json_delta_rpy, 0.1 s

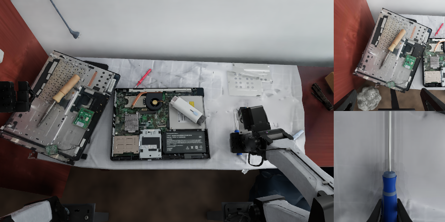R 235 -278 19, 25 0 -97, 0 -100 0, 21. L 275 360 304, 47 1 -88, 2 -100 0, 95. Camera 4 5 852, 39 -4 -92, -1 -100 4

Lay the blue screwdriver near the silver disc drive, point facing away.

{"right": {"position": {"x": -0.5, "y": 0.1, "z": -0.7}, "rotation": {"roll": -0.1, "pitch": 0.1, "yaw": 0.2}, "grip": 0.41}}
